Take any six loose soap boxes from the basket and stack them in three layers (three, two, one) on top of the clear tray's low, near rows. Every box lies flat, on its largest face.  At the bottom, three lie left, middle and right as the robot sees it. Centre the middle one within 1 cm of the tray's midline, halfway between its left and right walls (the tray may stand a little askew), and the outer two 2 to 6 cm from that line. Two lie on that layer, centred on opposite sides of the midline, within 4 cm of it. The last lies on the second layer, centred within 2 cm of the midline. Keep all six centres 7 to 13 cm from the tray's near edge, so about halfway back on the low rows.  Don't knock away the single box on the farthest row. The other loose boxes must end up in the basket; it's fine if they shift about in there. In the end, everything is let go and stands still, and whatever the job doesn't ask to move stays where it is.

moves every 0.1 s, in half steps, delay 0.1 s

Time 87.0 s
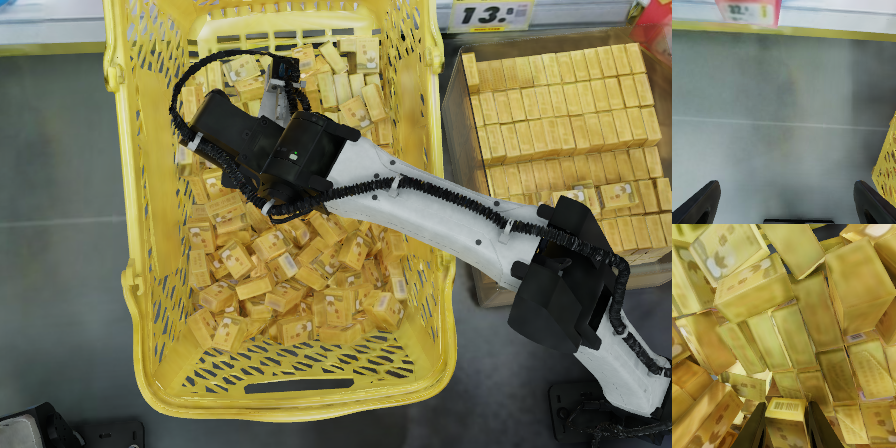C574 R479718336481588543597523495030 L402675319496589545600500509094

R540382439506482494500
R557362428508476495500
R564336418510468499500
R566332410510462503500
R568338412512458503500
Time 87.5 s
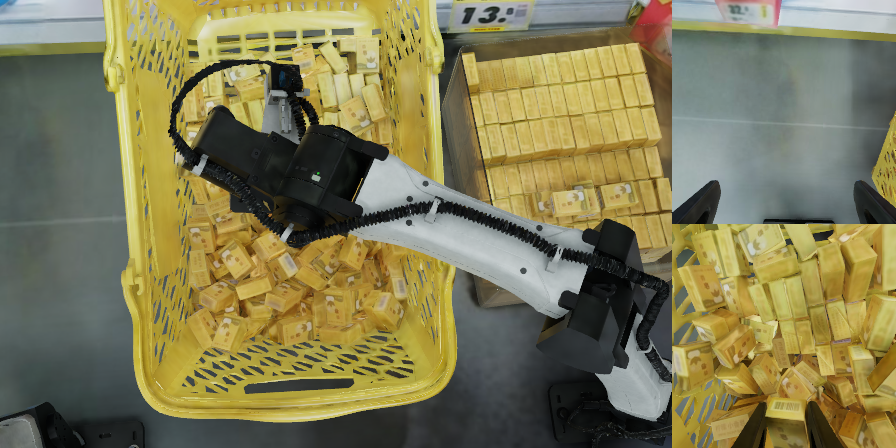C574 R483701325478588542597521508029 L402675319496589545600500509094

R572344415514456501500
R578356415514452497500
R586360416514450497500
R596360418516448497500
R608362419516446499500
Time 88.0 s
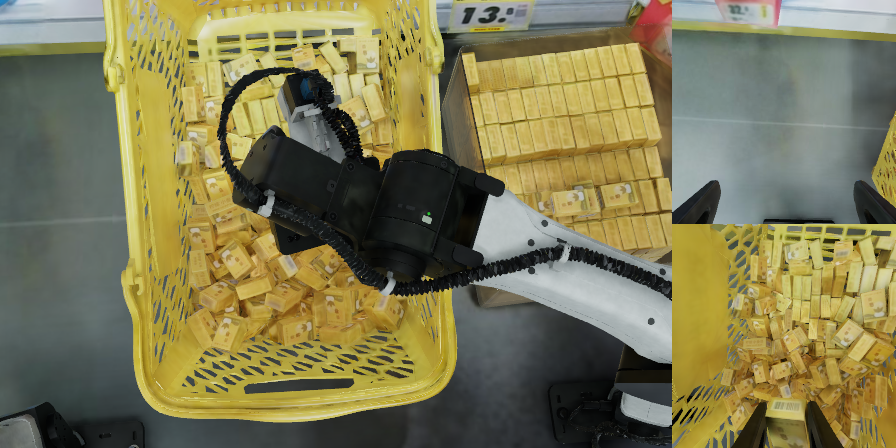C574 R492678311467584543592519535029 L402675319496589545600500509094

R629382433515446493500
R644406446513446487500
R655432459511446485500
R661452469509444483500
R660482481507444480500
